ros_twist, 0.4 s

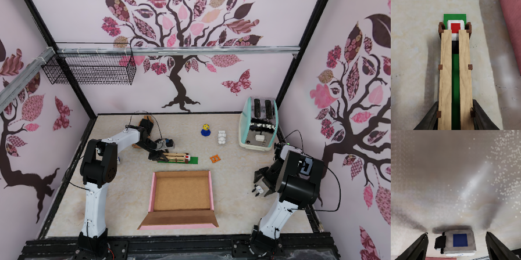R 234 -376 20, -16 31 -94, -90 -44 1, 72. L 414 75 28, -5 -64 -77, -100 7 0, 39. Camera -143 -54 879, 65 -2 -76, -3 -100 0

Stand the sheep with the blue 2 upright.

right_twist: {linear: {x: -0.002, y: -0.003, z: 0.001}, angular: {x: 0.00, y: 0.01, z: -0.02}}
right_gripper: {position: 0.069}
left_twist: {linear: {x: 0.000, y: 0.000, z: 0.000}, angular: {x: 0.00, y: 0.00, z: 0.00}}
left_gripper: {position: 0.020}
